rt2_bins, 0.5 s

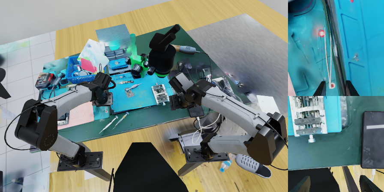R 215 -190 129, 36 3 -93, 9 -100 0, 70. L 289 190 59, 33 -3 -94, -2 -100 2, 29. Camera -180 -2 837, 54 -2 -84, -6 -100 -1

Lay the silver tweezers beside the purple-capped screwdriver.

0 128 128 128 128 128 128 60 128 128 128 128 128 128 172
